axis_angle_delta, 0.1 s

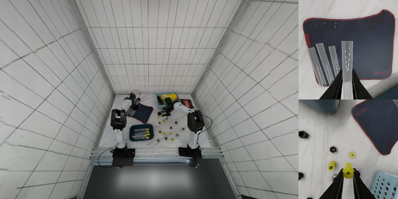R 352 -77 78, -2 46 -89, 89 41 19, 21. L 442 223 76, 24 -18 -95, -50 -87 4, 18. Camera -126 69 923, 64 0 -76, -1 -100 0

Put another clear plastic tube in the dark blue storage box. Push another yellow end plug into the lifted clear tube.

right position: 1.0 2.6 3.4; rotation: 0.91 -0.42 -0.03 17.1; gripper: 0.5
left position: -2.1 -1.2 2.6; rotation: -0.47 -0.34 -0.81 13.1; gripper: 0.4
